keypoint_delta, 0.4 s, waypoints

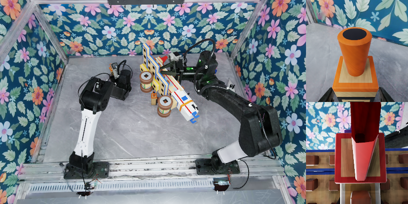R 30 534 457, -100 0 0, 0 100 -2, 32. L -237 841 710, -51 26 82, 85 2 52, 54. Camera 877, 1 86 51, 100 -1 0

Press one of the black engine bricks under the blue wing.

R500500500500532499500468501 L498501501496500499504500504
